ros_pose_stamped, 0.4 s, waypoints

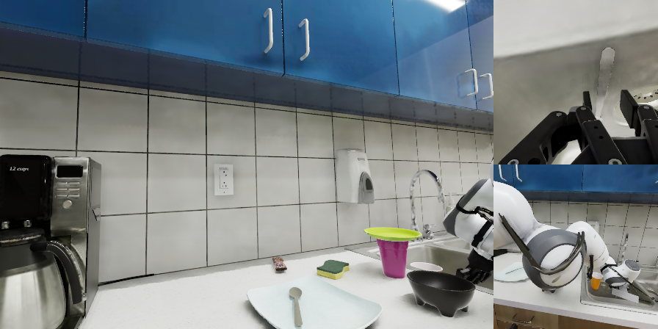R 605 -604 30, 51 -8 -86, 16 99 0, 36. Camera 14 457 417, 93 -35 8, -35 -94 -2
pose: {position: {x: 0.6046, y: -0.6044, z: 0.0300}, orientation: {x: 0.077, y: 0.961, z: -0.020, w: 0.267}}
gripper: {position: 0.0356}

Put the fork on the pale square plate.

pose: {position: {x: 0.6079, y: -0.6054, z: 0.0210}, orientation: {x: 0.080, y: 0.964, z: -0.021, w: 0.254}}
gripper: {position: 0.0000}
